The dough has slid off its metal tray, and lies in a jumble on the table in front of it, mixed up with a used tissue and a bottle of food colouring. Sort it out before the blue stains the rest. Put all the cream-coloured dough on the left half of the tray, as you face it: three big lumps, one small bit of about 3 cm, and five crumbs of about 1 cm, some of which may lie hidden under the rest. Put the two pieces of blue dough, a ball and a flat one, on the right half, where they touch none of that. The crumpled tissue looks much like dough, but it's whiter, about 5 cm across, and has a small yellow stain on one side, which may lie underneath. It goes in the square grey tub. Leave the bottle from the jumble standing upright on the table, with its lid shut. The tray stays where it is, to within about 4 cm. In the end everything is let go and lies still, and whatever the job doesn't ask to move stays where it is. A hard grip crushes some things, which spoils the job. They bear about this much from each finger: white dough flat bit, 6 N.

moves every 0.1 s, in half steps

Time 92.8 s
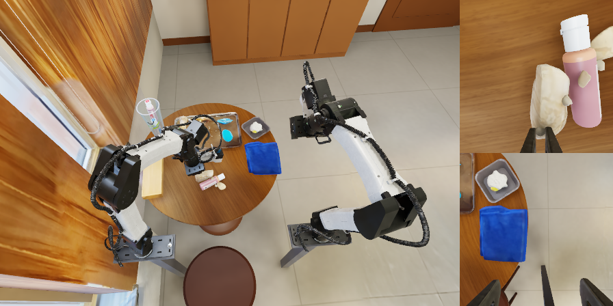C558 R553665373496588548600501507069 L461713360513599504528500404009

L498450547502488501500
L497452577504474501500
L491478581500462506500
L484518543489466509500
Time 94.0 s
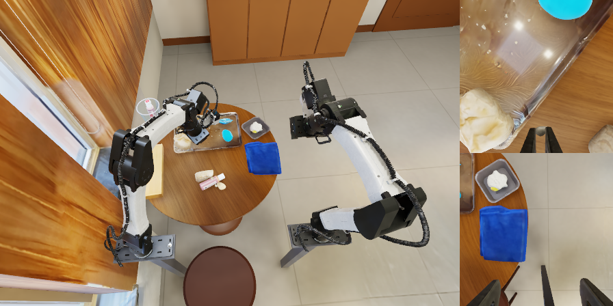C558 R553665373496588548600501507069 L461703393511598519566507425009

L481524553495458511500
L478528558496454511500
L475528559494450513500
L479528552494458513500
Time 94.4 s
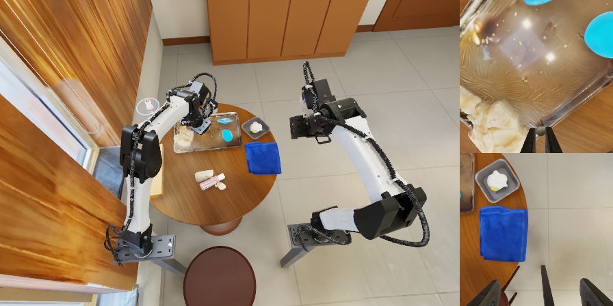C558 R553665373496588548600501507069 L462703405507597523579509439009

L476536557494454513500
L472544550492452512500
L476544543494458513500
L475562526492460512500
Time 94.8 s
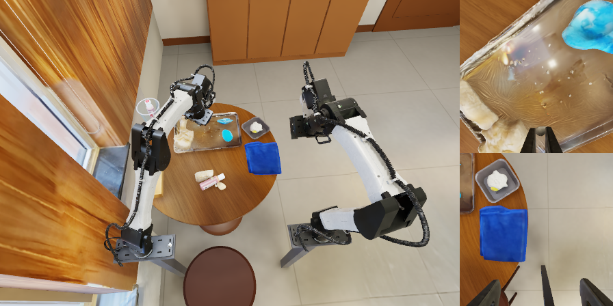C558 R553665373496588548600501507069 L461704415503597526588510454009

L475572507491462514500
L480574510494464513500
L482570511496466511500
L484562510496474511500
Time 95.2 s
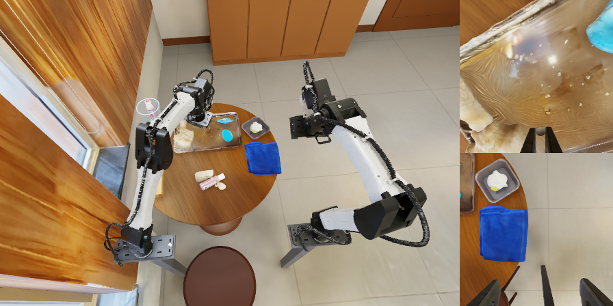C558 R553665373496588548600501507069 L459710415498597523593510465009

L488554511499480510500
L491552510500486508500
L493554510500488508500
L491558508499490510500
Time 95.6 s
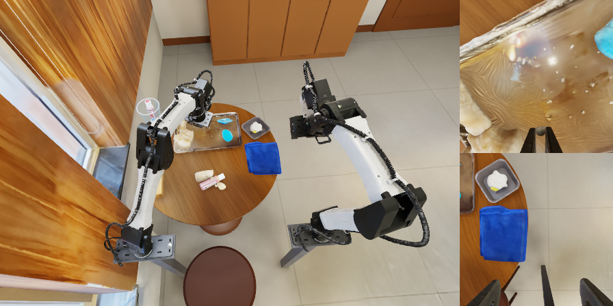C558 R553665373496588548600501507069 L459711416497597524594510469009

L491566503497492510500
L488570498495492511500
L488564498495492511500
L489552501497492510500
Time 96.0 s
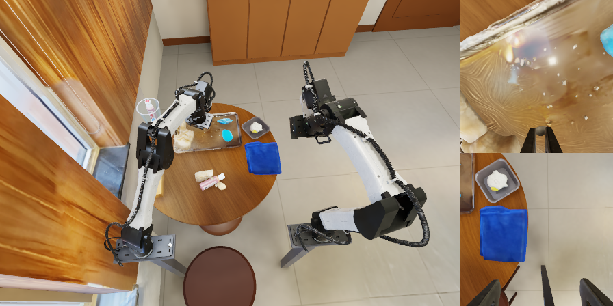C558 R553665373496588548600501507069 L459714416497597524594510469009

L489550501497492510500
L490550499495492511500
L490546499495492511500
L490544499495492509500
